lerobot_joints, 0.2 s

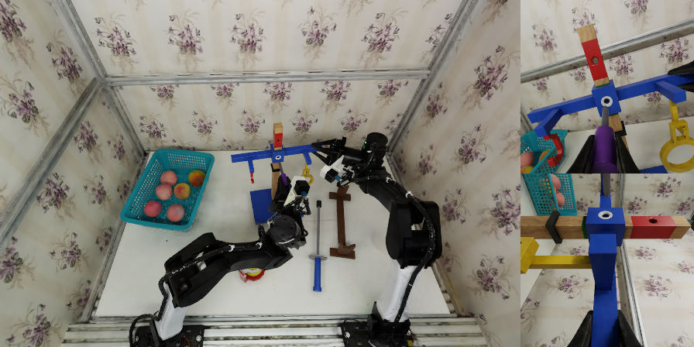R joints -2 116 83 33 -70 -89, 503 -156 283, 36 93 1, 0 -1 100, 20. L joints -60 116 71 68 -64 36, 371 -44 280, 98 10 17, 15 -95 -26, 19. Camera -113 27 923, 63 0 -78, -2 -100 -1
{"right_j1.pos": -1.9, "right_j2.pos": 115.6, "right_j3.pos": 82.7, "right_j4.pos": 32.6, "right_j5.pos": -69.8, "right_j6.pos": -89.1, "right_grip.pos": 21, "left_j1.pos": -60.2, "left_j2.pos": 115.8, "left_j3.pos": 71.0, "left_j4.pos": 68.2, "left_j5.pos": -64.5, "left_j6.pos": 36.2, "left_grip.pos": 20}

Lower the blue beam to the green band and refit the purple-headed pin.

{"right_j1.pos": -1.9, "right_j2.pos": 115.8, "right_j3.pos": 83.0, "right_j4.pos": 31.6, "right_j5.pos": -69.8, "right_j6.pos": -90.1, "right_grip.pos": 9, "left_j1.pos": -60.2, "left_j2.pos": 115.9, "left_j3.pos": 70.9, "left_j4.pos": 68.2, "left_j5.pos": -64.2, "left_j6.pos": 35.8, "left_grip.pos": 5}
